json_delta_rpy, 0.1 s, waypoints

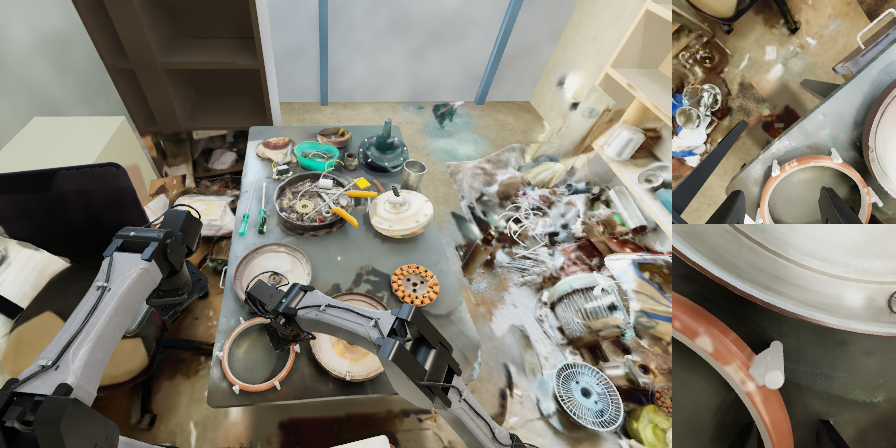R 292 105 14, 22 10 -97, 50 -87 2, 36. L 298 313 186, 15 20 -97, 77 -63 -1, 44. Camera -43 16 825, 65 -4 -76, -4 -100 2

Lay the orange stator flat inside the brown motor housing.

{"right": {"position": {"x": -0.8, "y": 0.3, "z": 46.9}, "rotation": {"roll": 1.0, "pitch": -0.4, "yaw": 0.1}, "grip": 0.40}, "left": {"position": {"x": -0.1, "y": 0.0, "z": 0.0}, "rotation": {"roll": -0.1, "pitch": -0.2, "yaw": -0.1}, "grip": 0.49}}
